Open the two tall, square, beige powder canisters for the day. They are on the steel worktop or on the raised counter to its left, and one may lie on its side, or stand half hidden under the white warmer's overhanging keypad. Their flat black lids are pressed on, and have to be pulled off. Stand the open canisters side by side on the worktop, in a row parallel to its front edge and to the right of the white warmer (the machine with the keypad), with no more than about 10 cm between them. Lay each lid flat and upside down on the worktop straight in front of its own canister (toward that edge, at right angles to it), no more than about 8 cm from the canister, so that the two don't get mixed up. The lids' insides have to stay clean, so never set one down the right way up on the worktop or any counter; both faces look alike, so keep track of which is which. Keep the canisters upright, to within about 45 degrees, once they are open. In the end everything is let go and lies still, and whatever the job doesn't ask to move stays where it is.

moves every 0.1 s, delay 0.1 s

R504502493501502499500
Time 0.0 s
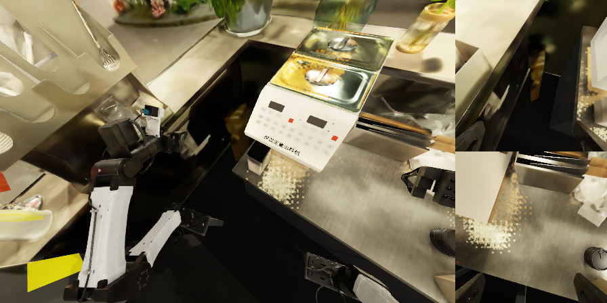C562 R605606271520586547594498465095 L435606328527553580595501468095

R508505487502504498500
R513509475504508497500
R516510467507510495500
R514506471508509495500
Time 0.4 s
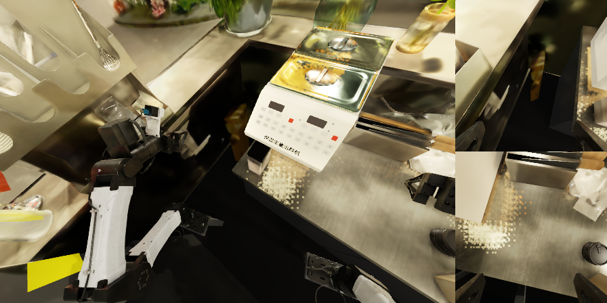C562 R608609266524585546591497458095 L435606328527553580595501468095

R513507473509508494500
R515509475509508493500
R517514471509510493500
R516514470509511492500
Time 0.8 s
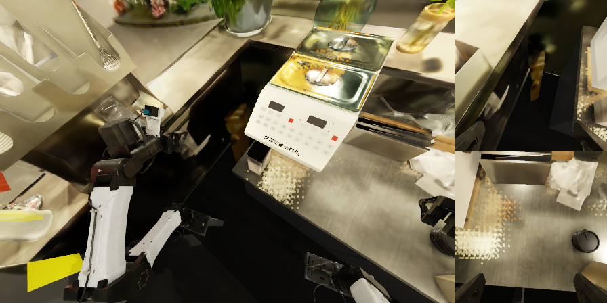C562 R613613254536581547583495445095 L435606328527553580595501468095

R515512472510511490500
R514511475510509490500
R514512475509510490500
R515512475510510489500
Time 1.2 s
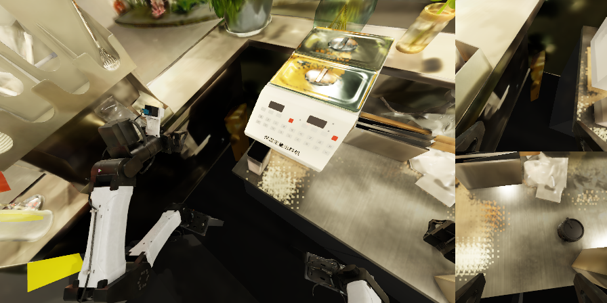C562 R618620241550574545572494431095 L435606328527553580595501468095

R513512480508508490500
R512513479508509489500
R513512478509509488500
R511510481508508489500
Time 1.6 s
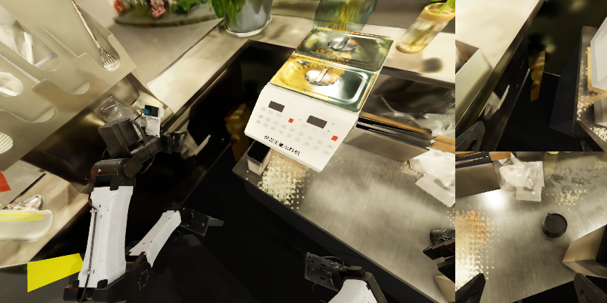C562 R622627230565565540557493418095 L435606328527553580595501468095

R511510480508509488500
R511510480507509487500
R509509482506507488500
R509510479506509488500
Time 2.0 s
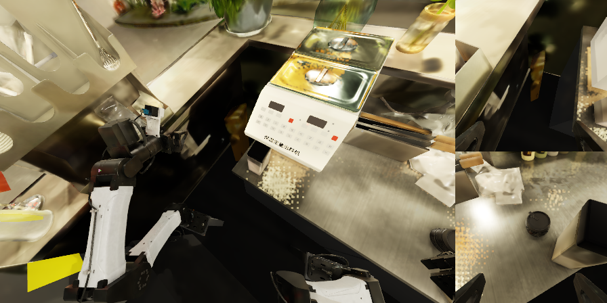C562 R625633221575558532543495410095 L435606328527553580595501468095

R510510477506509486500
R508510480506508487500
R507511479505508487500
R506508480505507486500
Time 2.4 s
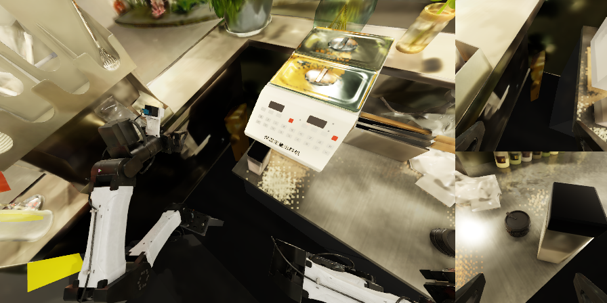C562 R627640211584549522527497404095 L435606328527553580595501468095

R505508481505507487500
R504506484504506488500
R505502490503504489500
R504501493503503490500
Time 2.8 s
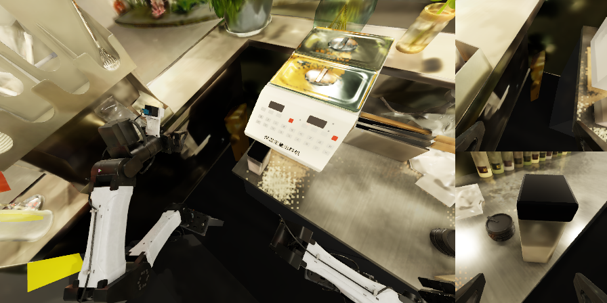C562 R628646203590541513514499401095 L435606328527553580595501468095

R503501494503503492500
R503500495502502493500
R505499498501501495500
R507499500501500496500
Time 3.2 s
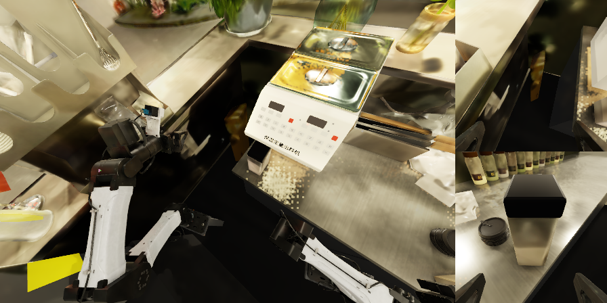C562 R629648201593535509510500400095 L435606328527553580595501468095

R508499500501500496500
R509500501
R508501501
R506499501
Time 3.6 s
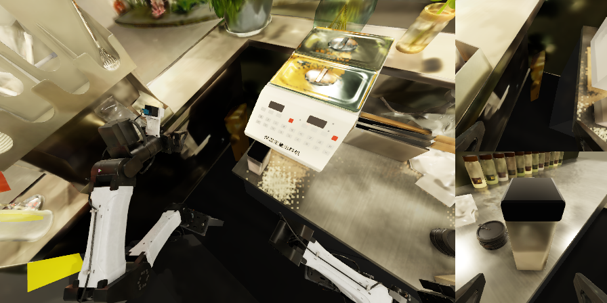C562 R631648201594533510510500401095 L435606328527553580595501468095

R504499499
R502500498
R502501499
R501502500
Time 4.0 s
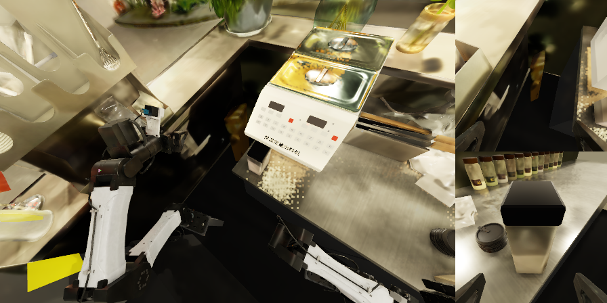C562 R632647201595532508509499400095 L435606328527553580595501468095

R501502500
hold
hold
hold
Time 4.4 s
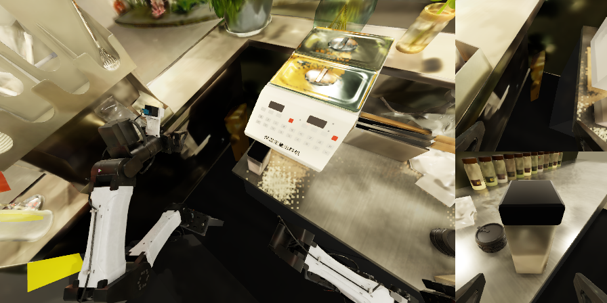C562 R632648200595532508509500400095 L435606328527553580595501468095

hold
R503501501
R506502501
R510503500500499499500
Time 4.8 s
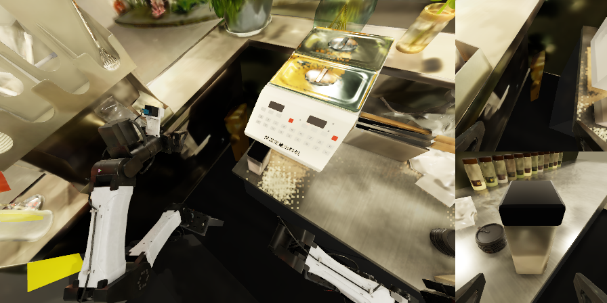C562 R633648201594532509510501400095 L435606328527553580595501468095

R513501498500500497500
R514499497499501495500
R515495498499501494500
R515492497498501493500
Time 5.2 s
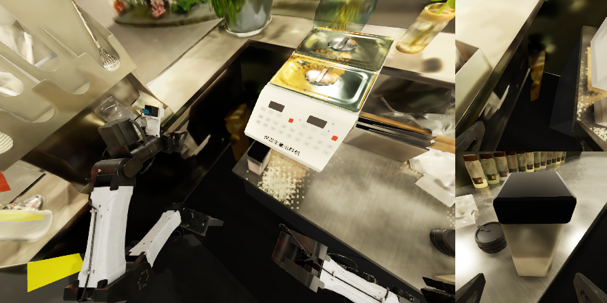C562 R635651201594533511511503401095 L435606328527553580595501468095

R516491497498501493500
R515492497498501492500
R515491497498501492500
R514490497498502492500
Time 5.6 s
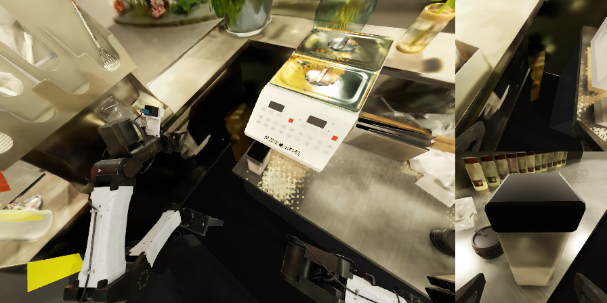C562 R640653202595530512512503401095 L435606328527553580595501468095

R513488497498501492500
R511488497498501492500
R510489497498501493500
R509491499498501494500
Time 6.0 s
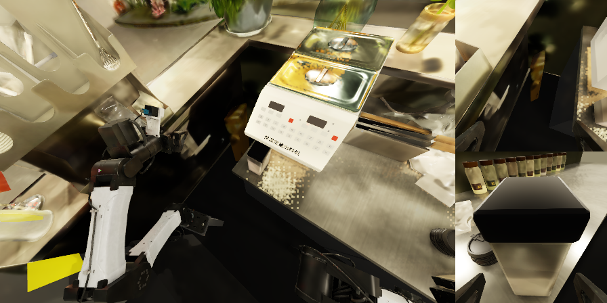C562 R643653201596527512511502401095 L435606328527553580595501468095

R509491499498501494500
R509492499499501495500
R508493498499501495500
R508492499499501495500
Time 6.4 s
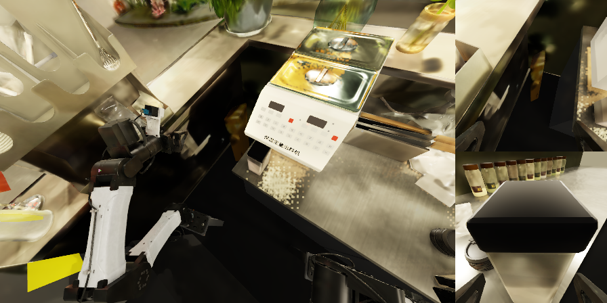C562 R646653202596525512512502401095 L435606328527553580595501468095

R508492499498501494500
R509492499498501494500
R509492498499501494500
R509491498499501494500
